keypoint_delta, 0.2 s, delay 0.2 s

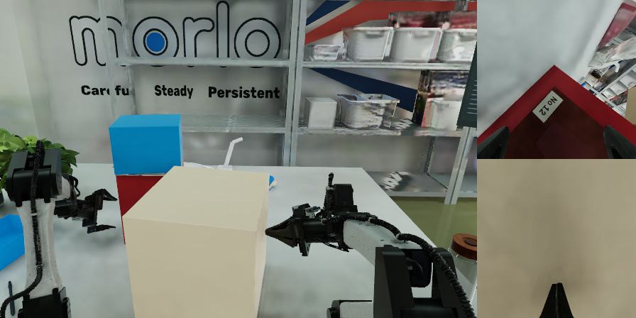R 83 435 685, -91 24 32, 24 97 -4, 0. L -432 561 990, 57 50 65, -9 -75 66, 93. Camera 638, 0 34 94, 100 -1 0

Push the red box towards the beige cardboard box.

R500500500499499498499499498 L500497503513489496514496491
